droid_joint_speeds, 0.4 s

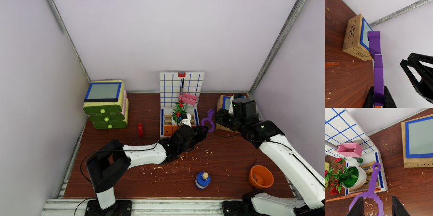R joints 21 68 66 -36 7 36, 338 -199 264, 73 16 -66, -16 -91 -39, 38. L joints -58 102 60 29 -7 -70, 300 -135 214, 61 -76 -23, -14 -39 91, 10. Camera -117 54 883, 63 2 -78, 1 -100 -1

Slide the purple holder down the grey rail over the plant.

[-0.17, -0.24, -0.24, 0.21, -0.28, -0.37, 0.58, 0.12, -0.06, 0.12, -0.02, -0.03, -0.11, 1.00]
